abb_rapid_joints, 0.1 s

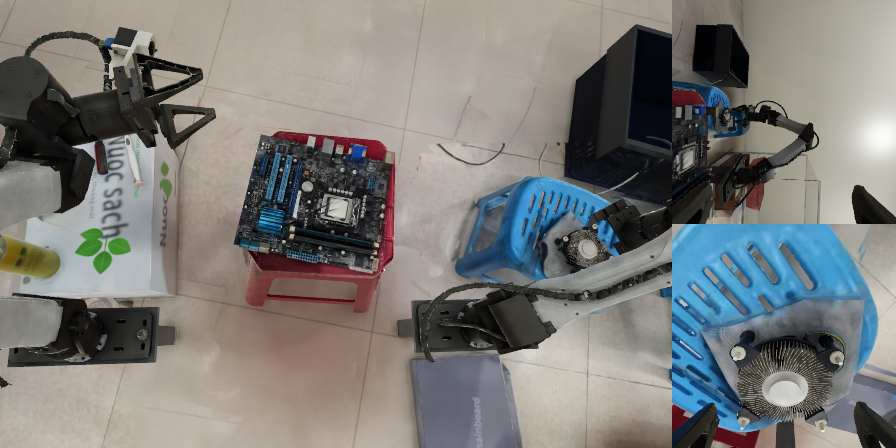R joints -65 132 72 -27 0 0, 159 -657 358, 1 -4 -100, -91 -42 1, 92. L joints -7 87 28 58 68 -90, 298 113 671, 25 -97 -1, 2 0 100, 93. Camera -6 -1 1219, 23 -10 -97, -3 -99 10
T_ROB_R: MoveAbsJ [-65.0,132.3,71.8,-26.9,0.2,0.1], vmax, fine, tool0;
T_ROB_R: g_MoveTo 92.3;
T_ROB_L: MoveAbsJ [-7.3,86.9,28.1,58.1,68.0,-90.4], vmax, fine, tool0;
T_ROB_L: g_MoveTo 93.2;

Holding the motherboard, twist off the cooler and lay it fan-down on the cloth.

T_ROB_R: MoveAbsJ [-65.0,126.7,72.3,-35.4,0.1,0.1], vmax, fine, tool0;
T_ROB_R: g_MoveTo 93.2;
